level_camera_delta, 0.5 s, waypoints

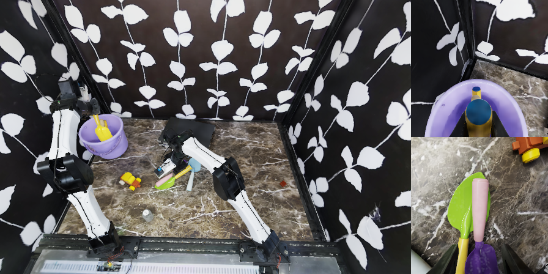R -156 802 451, -37 92 -12, -70 -20 69, 52. L -526 589 660, -21 67 71, 96 -2 29, 24. Camera 875, 1 77 64, 100 -2 0

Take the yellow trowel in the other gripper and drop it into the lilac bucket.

R501498500499500500499 L488578517488498498476
